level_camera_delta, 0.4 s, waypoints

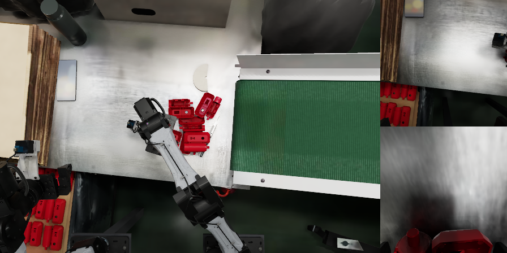R -110 1066 97, -1 100 -3, 30 4 95, 95. L -367 767 -13, 0 88 48, 100 -1 2, 95. Camera 1083, -1 99 12, 100 1 0

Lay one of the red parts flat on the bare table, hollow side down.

R500497500500500500467
